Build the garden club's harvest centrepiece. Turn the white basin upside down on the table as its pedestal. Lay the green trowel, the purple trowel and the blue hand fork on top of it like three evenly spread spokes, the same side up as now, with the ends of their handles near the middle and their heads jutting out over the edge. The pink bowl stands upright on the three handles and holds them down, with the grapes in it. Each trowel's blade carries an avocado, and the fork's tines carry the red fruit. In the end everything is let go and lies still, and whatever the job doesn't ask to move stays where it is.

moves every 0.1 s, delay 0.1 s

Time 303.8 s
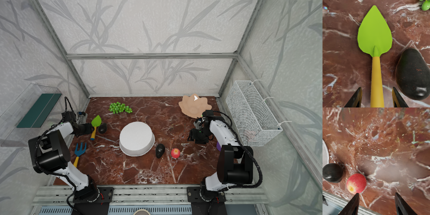C550 R543701352464593507593536492051 L380707377508586551598483513044

R546502474498504479495
R546502475498504479495
R547502475498504479495
R547502475498505479495
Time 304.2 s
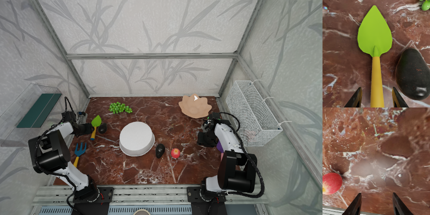C550 R557703347484598507598517489044 L380707377508586551598483513044

R547502476499505479495
R547502477499504479495
R547504480500504478495
R543504483500504479495
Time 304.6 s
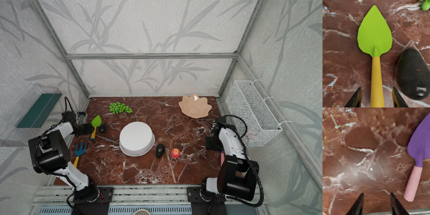C550 R571706341503600505599498485037 L380707377508586551598483513044

R533503487501503483500
R529502491502503485500
R526502492502503486500
R524502493502504487500
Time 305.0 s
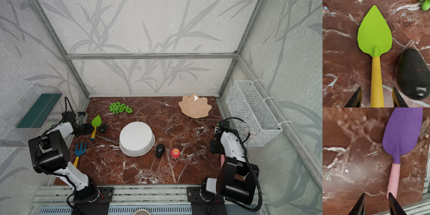C550 R581709337518598503597483484034 L380707377508586551598483513044

R521501493502504489500
R516499495503504491500
R514499495503503492500
R512499496503503492500
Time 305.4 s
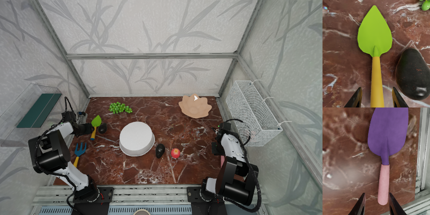C550 R586711336526597503595475483034 L380707377508586551598483513044

R512500495502503492500
R512500495502504492500
R512500495502504493500
R510499496502504494500
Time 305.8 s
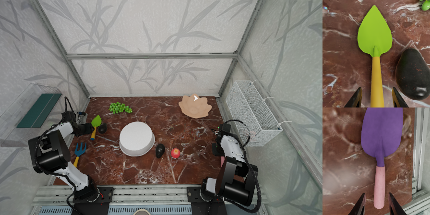C550 R589713335531595503594470483034 L380707377508586551598483513044

R508497496502504496500
R506497496502503497500
R504497496502503497500
R503497496502503497500
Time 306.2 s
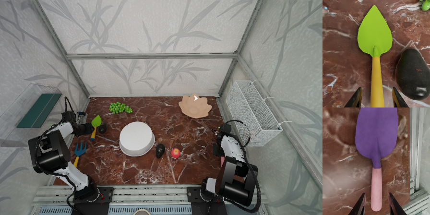C550 R590713336533594503593468482034 L380707377508586551598483513044

R503497496502503497500
R502497497502503498500
R502497498502502499500
R501498499
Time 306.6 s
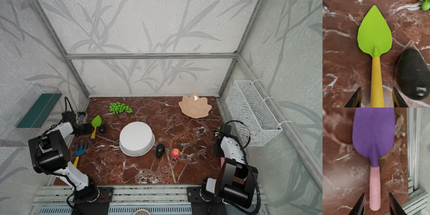C550 R591713335535594504592466481034 L380707377508586551598483513044

hold
hold
hold
L501504502
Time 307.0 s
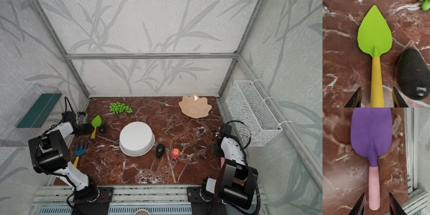C550 R591712335535593504592466479034 L380707377508586551598483513044

L501508504500499501500
L502514506500499502500
L503520507500499503500
L502520504499499503500
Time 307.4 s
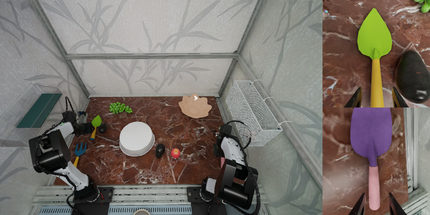C550 R591712335535593504592466479034 L381708378507585552598484513044

L501519503498499502500
L499515504
L499515505500499502500
L500515504
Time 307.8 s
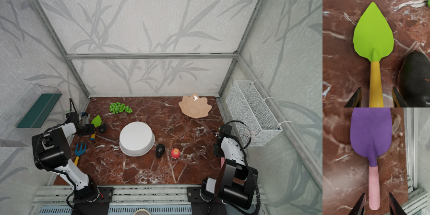C550 R591712335535593504592466479034 L381712379506586551598485513044

L501514503
L501515502
L501516502
L500514501
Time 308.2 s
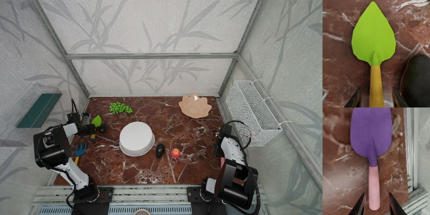C550 R591712335535593504592466479034 L381715380505585552598486513044

L501511500
L501508500
L501507499
L501508499
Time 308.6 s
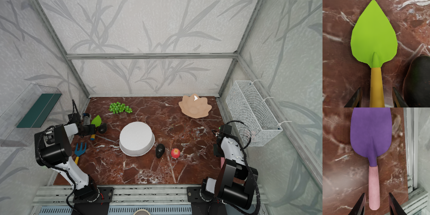C550 R591712335535593504592466479034 L381716381505585552598486513044

L501508498
L501507498
L501505498
hold
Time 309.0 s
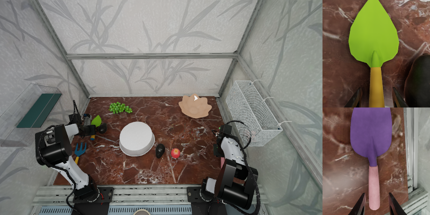C550 R591712335535593504592466479034 L381718381505586551598487513044

hold
hold
hold
hold
L500500500499500500466
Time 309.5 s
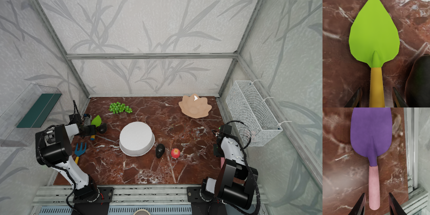C550 R591712335535594504592466479034 L381718381504586551598487514044

L500500500499500500466
L500500500499500500482
L500500500500500500491
L500500500500500500491
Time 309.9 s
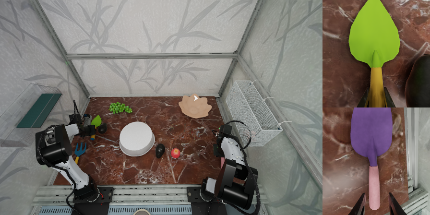C550 R591712335535594504592466479034 L381718381504586551598487514020

L500500500500500500490
L500492500
L500484500
L501470498500496501490
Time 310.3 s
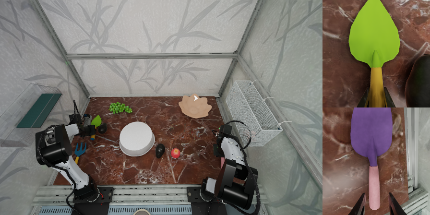C550 R591712335535594504592466479034 L381718381504586551598487514020

L502455497500493503490
L508441497501488504490
L512431500503484505490
L521437499502483503490
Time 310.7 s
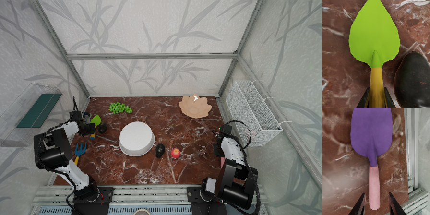C550 R591712335535594504592466479034 L384709380500587549597489520020

L528448494500482501490
L531462492498483499490
L531469491498484498490
L530472492500485498490
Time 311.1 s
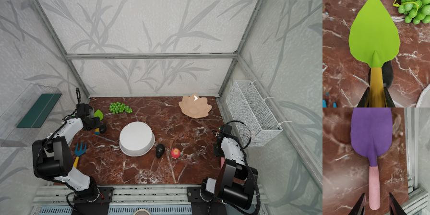C550 R591712335535594504592466479034 L396697380494588547595490530020

L530472494501486498490
L531471496503487498490
L531471499504488497490
L531473499504488497490
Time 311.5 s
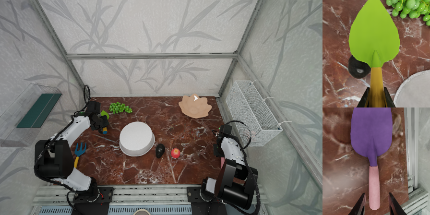C550 R591712335535594504592466479034 L409693378493590543592489538020

L532474500504488497490
L532475501505488498490
L533478501505488498490
L532483501504487499490
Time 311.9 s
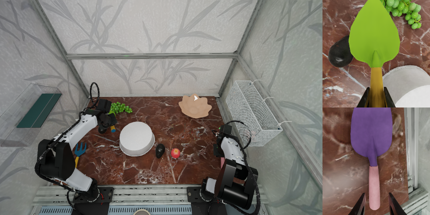C550 R591712335535594504592466479034 L422689378493589544589485544020

L532487502503487499490
L531491503503487499490
L527493502503487500490
L516492502503488500490
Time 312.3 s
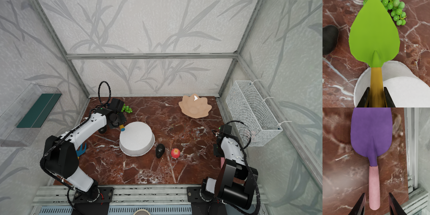C550 R591712335535594504592466479034 L436687379492589545585483549020

L512493503503489501490
L509494503503489501490
L509495504503491502490
L508495503503492501490
